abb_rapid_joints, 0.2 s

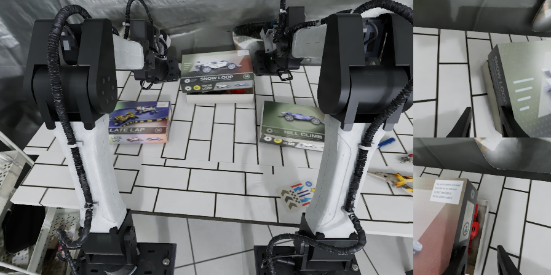R joints 1 117 87 -17 -14 -3, 543 -137 105, 66 26 -71, 23 -96 -15, 34. L joints 0 116 80 -8 18 -4, 536 137 89, 68 -31 -66, -18 -95 27, 34. Camera -107 3 549, 63 3 -77, 3 -100 -2
T_ROB_R: MoveAbsJ [1.2,117.3,87.0,-16.6,-14.4,-3.1], vmax, fine, tool0;
T_ROB_R: g_MoveTo 33.8;
T_ROB_L: MoveAbsJ [0.1,116.3,79.6,-7.8,18.2,-4.0], vmax, fine, tool0;
T_ROB_L: g_MoveTo 33.6;

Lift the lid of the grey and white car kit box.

T_ROB_R: MoveAbsJ [3.3,117.5,86.6,-16.3,-18.5,-3.3], vmax, fine, tool0;
T_ROB_R: g_MoveTo 34.3;
T_ROB_L: MoveAbsJ [-1.5,117.4,79.6,-6.6,24.0,-4.4], vmax, fine, tool0;
T_ROB_L: g_MoveTo 34.1;
